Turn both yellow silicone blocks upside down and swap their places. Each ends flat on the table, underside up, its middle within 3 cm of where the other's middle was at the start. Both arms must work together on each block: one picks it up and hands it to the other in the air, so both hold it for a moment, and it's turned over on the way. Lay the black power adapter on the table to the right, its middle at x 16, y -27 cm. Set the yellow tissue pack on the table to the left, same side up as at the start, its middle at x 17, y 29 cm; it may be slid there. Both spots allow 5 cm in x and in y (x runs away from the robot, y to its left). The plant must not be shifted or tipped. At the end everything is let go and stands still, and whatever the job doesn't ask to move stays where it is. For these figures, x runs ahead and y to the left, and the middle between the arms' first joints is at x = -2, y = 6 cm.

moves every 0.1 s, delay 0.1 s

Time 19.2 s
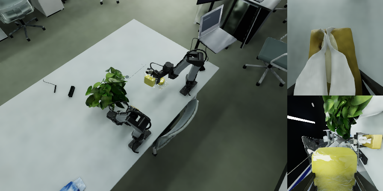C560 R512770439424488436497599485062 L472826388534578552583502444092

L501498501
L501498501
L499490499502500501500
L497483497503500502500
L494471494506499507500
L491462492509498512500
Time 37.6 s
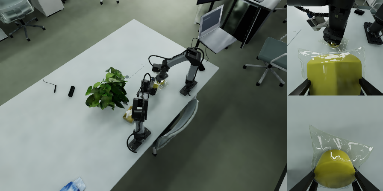C560 R543828479497600508579498561065 L523807450544559568585497448072

R500495499500500500494
R500491499500500500504
R500480500
R501471499
R503470499
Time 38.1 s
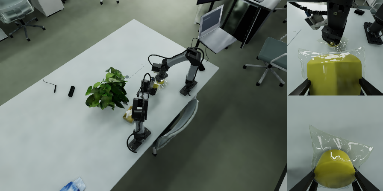C560 R542826480496600508579498561065 L523807450544559568585497448072

R505473498
R507483498
R508490498
R506493499
R503493499
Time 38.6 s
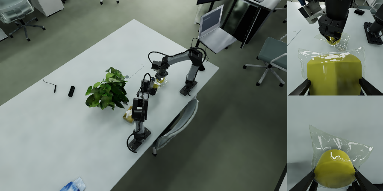C560 R543820480497600508579497561065 L523807450544559568585497448072

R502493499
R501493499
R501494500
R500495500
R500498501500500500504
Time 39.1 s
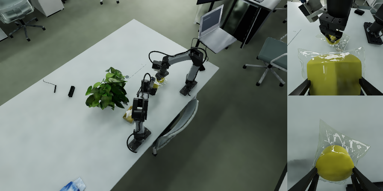C560 R543818479496600508579498561063 L523807450544559568585497448072

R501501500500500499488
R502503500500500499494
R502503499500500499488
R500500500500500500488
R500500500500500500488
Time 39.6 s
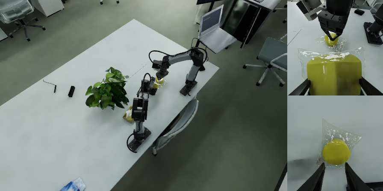C560 R543817479495600508579499561045 L523807450544559568585497448072

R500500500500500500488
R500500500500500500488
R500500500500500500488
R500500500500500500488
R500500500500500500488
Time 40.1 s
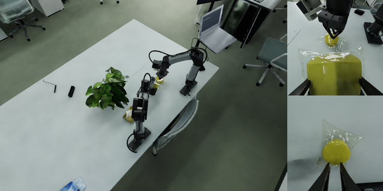C560 R543817479495600508579499561023 L523807450544559568585497448072

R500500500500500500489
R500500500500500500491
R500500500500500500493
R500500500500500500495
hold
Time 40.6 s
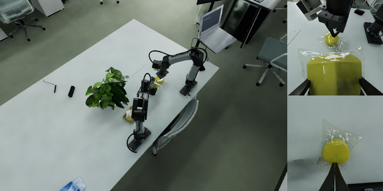C560 R543817479495600508579499561001 L523807450544559568585497448072

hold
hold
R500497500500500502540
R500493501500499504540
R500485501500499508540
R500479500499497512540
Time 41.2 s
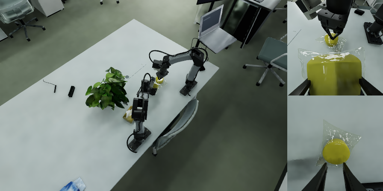C560 R542816479493599509579500562043 L523807450544559568585497448072

R501484501499497512540
R501492501499497510527
R500504500499498505511
R498509500499498503500
R497508500
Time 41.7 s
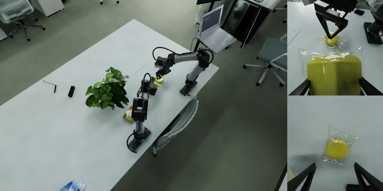C560 R543810480481598508577509563092 L523807450544559568585497448072

R497506501
R497505501
R498505501
R499505500
R500505500
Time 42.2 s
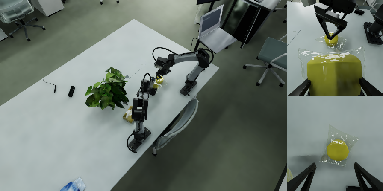C560 R542811480480598508576510564092 L523807450544559568585497448072

R500505500
R499503500
hold
hold
hold
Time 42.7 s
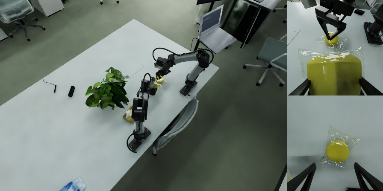C560 R542812480479597508576511564092 L523807450544559568585497448072

hold
hold
R500505501499500498500
R499509502499500496500
R498520503497501491500
R495526504497501488500
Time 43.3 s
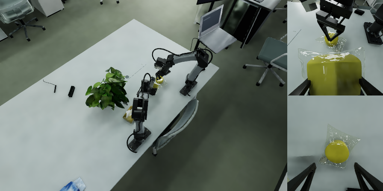C560 R542815480483598507577509564092 L523807450544559568585497448072

R493526505497501488500
R491522506497501490500
R491516506498501493500
R492512505498501494500
R494506503499501497500
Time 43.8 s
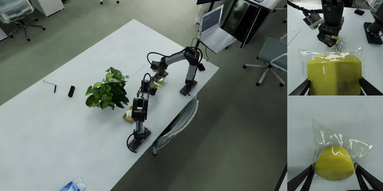C560 R542827481500600502578499562092 L523807450544559568585497448072

R495502503499501498500
R496499502
R496497502
R497497501500500500494
R497496501501500500494
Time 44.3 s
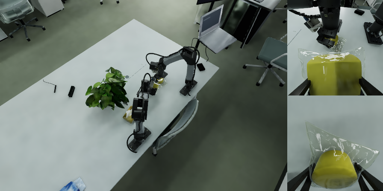C560 R542829482503600501578497562091 L523807450544559568585497448072

R497496501501500500488
R496496501500500500488
R497497501500500500488
R500498500500500500488
R501500499500500499488
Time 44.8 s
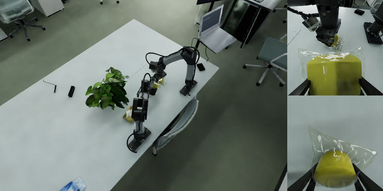C560 R540828482502600501578498562072 L523807450544559568585497448072

R501499499500500499488
R501499499500500499488
R501499500500501500488
R501500500500500500494
R501500500500500500494
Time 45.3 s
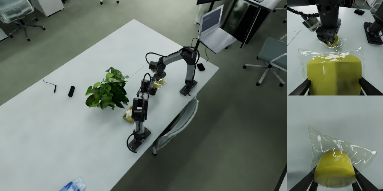C560 R541828482503600501578497562065 L523807450544559568585497448072

R500495500500500500494
R500491500500500500504
R500480500
R500471500
R500469500
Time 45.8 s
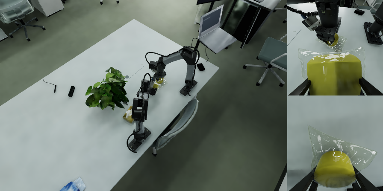C560 R541826482504600500578496562065 L523807450544559568585497448072

R501471500
R502481499
R503489499
R502493499
R500494500
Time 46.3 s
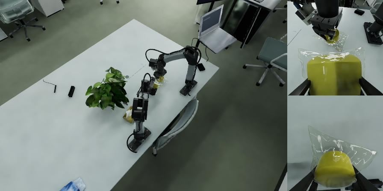C560 R541820482505600500578496562065 L523807450544559568585497448072

R498493501
R498493501
R498494501
R498496501
R498498500
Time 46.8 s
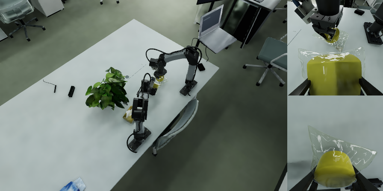C560 R541818482503600501578497562065 L523807450544559568585497448072

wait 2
R500498503498500502500
R500497505495500504500
R499492509491499509500
R498488512487498513500
R494484513484496516500
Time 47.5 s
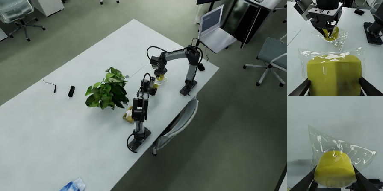C560 R541817485499600496580504560065 L523807450544559568585497448072

R490482511482494518500
R484479509481493519500 L502501504498500502500
R482477507480492520500 L504502509496500503500
R481478504479492520500 L510505519491500506500
R481480502478492519500 L513508526487500509500
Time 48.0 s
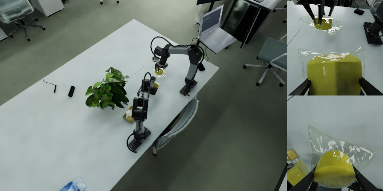C560 R537807493476595478576532557065 L524806452544560567585496448072

R481480500477492520500 L515513529483499512500
R480478500478493521500 L514518526480499514500
R479475499478493522500 L512523522477498515500
R478473497478493522500 L510526519476498516500
R476471495477493523500 L508527515477498516500
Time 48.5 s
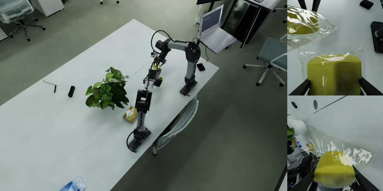C560 R531798498457580458562560550065 L534807469537573557585498447072

R477470493477494523500 L507527511477498516500
R477468490477494523500 L505527507479497515500
R477466489477494524500 L504526506480497514500
R475465487477494524500 L501529500482497513500
R475465485477495524500 L499530497483497512500
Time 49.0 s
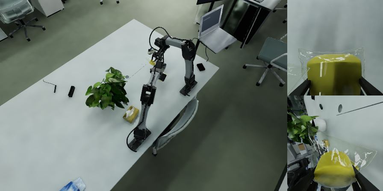C560 R522787498444557440541582540065 L541812482526586544585501447072

R479471486480496520500 L494536489483497511500
R483476488482498516500 L492539486484497510500
R487484490486498511500 L490538483485498508500
R491491493489499507500 L490534485487498507500
R494496495491500505500 L491524487490498505500
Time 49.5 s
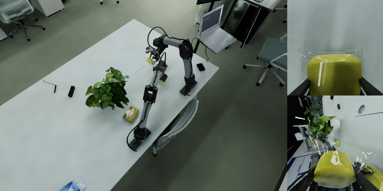C560 R517778495438537431524593529065 L543822483519592533585501448072

R495498496492500503500 L492516489493498504500
R495499496493500503500 L493510490494499504500
R495500497493500503500 L493509491495499504500
R496500497494500502500 L493508492495499504521
R497500498495500501500 L493509492495499504521
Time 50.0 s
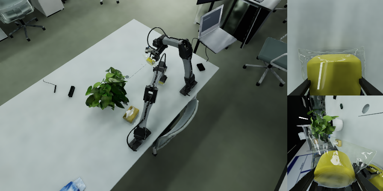C560 R516778494437533430521595525065 L542825482518594530586500449076

L494509492495499503514
L493512490495499503500
L493513490494499503500
L494512491495499503500
L497504496
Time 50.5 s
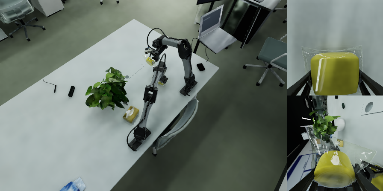C560 R515777494436529429520596521065 L541827480516595527586500449092

hold
L499491499
L499483498502500499500
L498468497503500499500
L497454496505500498500
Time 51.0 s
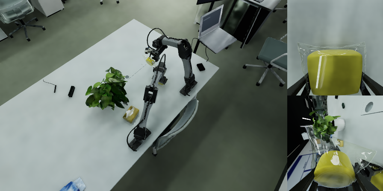C560 R515777494436529429520596521065 L540828478514596524586500449092

L497441497507500497500
L496432498510500496500
L495433497511501495500
L492448497513502493500
L489459501516502491500
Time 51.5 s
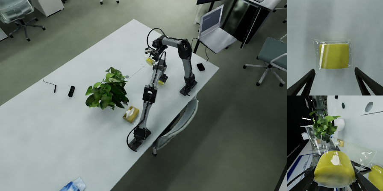C560 R515777494436529429520596521065 L539814475516595529586501449092

L488466506521503488500
L490463514527504486500
L493459518532506484500
L496454520535507483500
L496451521537507483500
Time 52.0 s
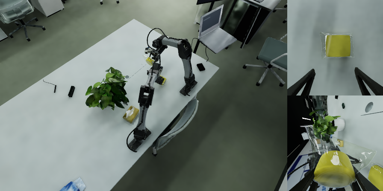C560 R515777494436529429520596521065 L532811471525588541586500449092

L495450521538507483500
L493449521537506483500
L492448521537506482500
L489446523536505481500
L488445523536505480500
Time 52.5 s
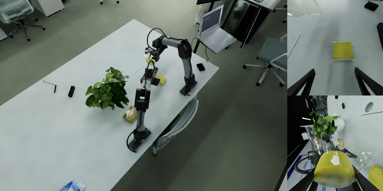C560 R515777494436529429520596521065 L526807473539567564585500448092

L486444523535505479500
L485443521534505479500
L484444518534506479500
L483451515532506480500
L482459510530507481500
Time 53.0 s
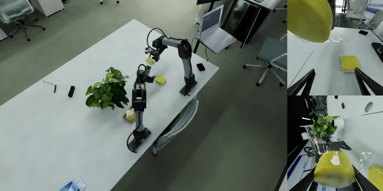C560 R515777494437530429520596521065 L517796481550533580585496448092

L482463506529507482500
L483460503529507483500
L485459500528506485500
L489461497525506488500
L495461499522505492500
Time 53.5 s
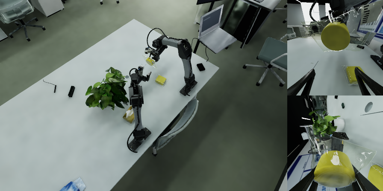C560 R515777494437530429520596521065 L508792486555502583583490445092

L500462501519505494500
L502464503517504496500
L502470502514503497500
L504477501511503499500
L506482502508502500500
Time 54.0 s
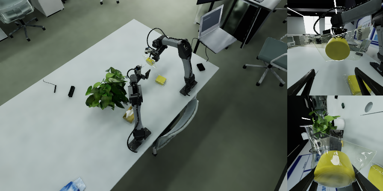C560 R515777494437530429520596521065 L507785488557486581581491442092

L507483502507502501500
L506484502507501501500
L506488500506502501500
L505491499505502501500
L503492498504501501500
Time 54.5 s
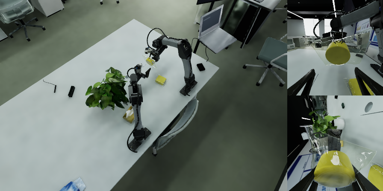C560 R515777494437530429520596521065 L508782490557483580580492441092

L503491498504501501500
L503490498505501501500
L503490498505501501500
L503491498504501501500
L502493498503501501500
L501496499
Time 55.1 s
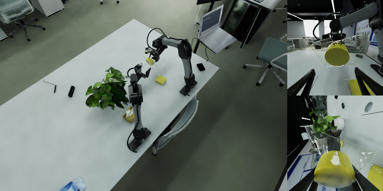C560 R515777494437530429520596521065 L508781490558481580580494441092

L500497499
L500498500
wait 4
L502499503
L505499505501501500500
L512499512503502500500
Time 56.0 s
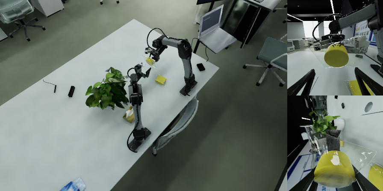C560 R515777494437530429520596521065 L509779490558480579580495440092

L517502517504503500500
L515508514502503500500
L512509512501503500500
L509506510501502500500
L508502512502501500500
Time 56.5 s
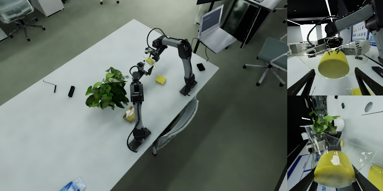C560 R515777494437530429520596521065 L514777495562475575577500436092

L508505509501501500500
L508507508501501500500
L506509508
L505509509500501500500
L505508508
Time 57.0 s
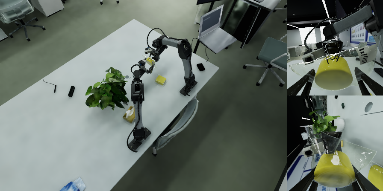C560 R515777494437530429520596521065 L517775498563472572576504435092

L504508507500501500500
L504509506
L503511505
L502511503
L501512502497500500494
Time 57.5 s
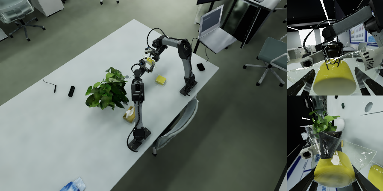C560 R515777494437530429520596521065 L518774500564470571575506434092

L501512502497500500494
L501512503497500500488
L501512503497500500488
L501511502498500500488
L500507502498500500488
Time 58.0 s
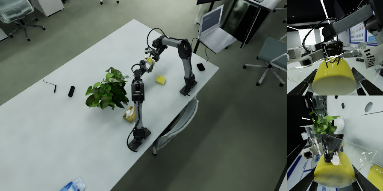C560 R515777494437530429521595521065 L519775500564471571575505434076

L500503501499500500488
L500502501499500500488
L500502501499500500488
L500502501499500500488
L500502500499500500488
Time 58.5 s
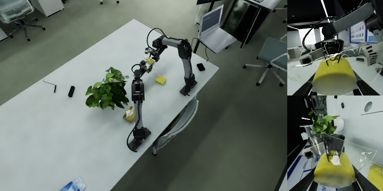C560 R515778494437530429521595522065 L519776500564471571575505434064

L500502500499500500494
L500502500499500500494
L500502500499500500494
L500502500499500500504
L500502500
L500502500
L500502500
L500502500
L500502500
L500502500
hold
hold
L500502500
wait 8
R500499500500501501529
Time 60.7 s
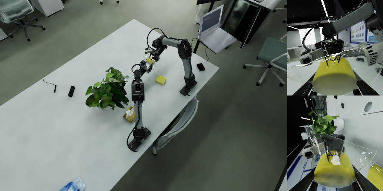C560 R515778494437530429521595522065 L519776500564471571575505434064

R500499500500501501529
R501500500500500500518
R502501499 L500492499504500500500
R502501499 L500492499504500500500
R502501499 L500492499504500500500
R505499503501502500500 L500492499504500500500
R508498507501503500500 L500492499504500500500
R516494516502507500500 L500492499504500500500
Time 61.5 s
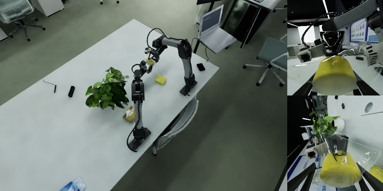C560 R515778494436529429520596521092 L519779500564474572575502434064

R522489524503510501500 L499492499503500500500
R530490527505512500500 L499494497501499501500
R534493524506512498500 L500496494498499503500
R538501516507509493500 L502504484491499508500
R540509511509507488500 L503508475485498511500
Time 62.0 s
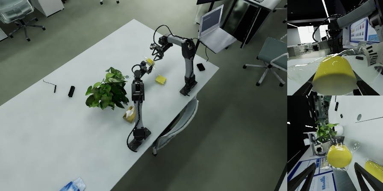C560 R524774504425529440521596519092 L519781500565476572575503434064

R543517506510505484500 L504502466484498515500
R546521504510504481500 L505495463485499516500
R548523503510504480500 L506499461484499517500
R549524503510503480500 L506511460481499518500
R550524503510503480500 L504521459478498518500
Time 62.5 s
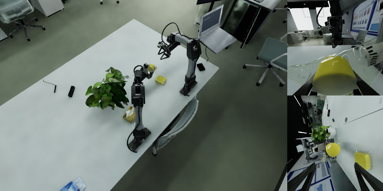C560 R539776508424543451535590525092 L521785487565503576576500435064

R551524503510503479500 L502525458477497519500
R551524503510503479500 L500526456477497519500
R552523502510503479500 L500525453477497520500
R552523502509503479500 L499525451477498520500
R552523502509503479500 L499526449476498520500
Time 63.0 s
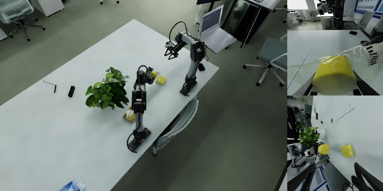C560 R555781511429560464552580531092 L523793472559536572577500436064

R552523502508503478500 L498527448476498520500
R553522502508502478500 L497528446476499520500
R553522502508503478500 L495527444476499520500
R554522502507503478500 L494525444476499520500
R554521502507503478500 L493523443476500520500
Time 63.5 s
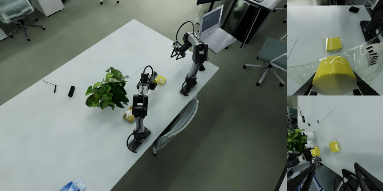C560 R572787513438575477568566533092 L525802456547566558577501437064

R554521504508503478500 L493520443476500520500
R554521504508503478500 L492517444477500520500
R554521505508503478500 L492512447478500520500
R555519506508503478500 L492508448479501520500
R555519506508503478500 L491507448479501520500
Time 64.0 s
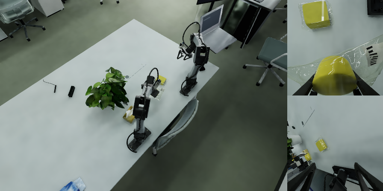C560 R590792515452587488581549532092 L525812438530589535576500435064

R556518506508503478500 L490508447478500520500
R556518505507504478500 L489510445476500520500
R556517506507504478500 L488514450478499519500
R556516506507504478500 L487519454479499518500
R557515506507504477500 L486519464484498513500
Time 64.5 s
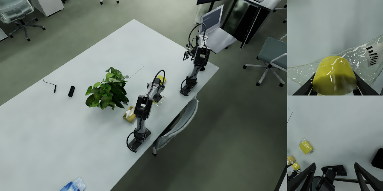C560 R607797518467595500591531529092 L526816423511599513572502431064

R558515506507504477500 L486516473488497510500
R558514507506505477500 L487509480492497506500
R558514507506505477500 L489506482493497505500
R558513508506505477500 L490504483494498504500
R559512507506505477500 L491503483494498504500
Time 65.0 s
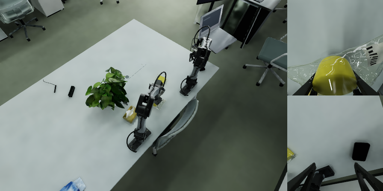C560 R624802520485598510596512524092 L525820419504600507572502431064

R557511508506505478500 L491504483494498504500
R552509507505505479500 L491504483494498504500
R544508506503505482500 L492502485495499503500
R535511504502504485500 L494500489496499502500
R529513503501503487500 L497498494
